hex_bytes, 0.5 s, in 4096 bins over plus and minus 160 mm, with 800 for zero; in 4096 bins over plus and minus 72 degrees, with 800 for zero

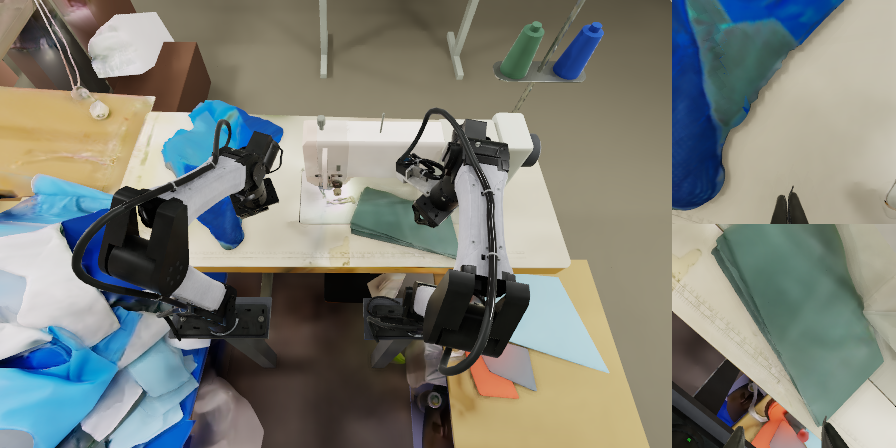R 200 671 387, -15 97 18, 71 -2 70, 40. L -190 772 457, -10 97 22, 92 0 40, 0. Camera 1077, 1 88 47, 100 -1 0

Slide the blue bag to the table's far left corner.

7BB7A3A9385C7B47249027E580781B8057FB802FFF
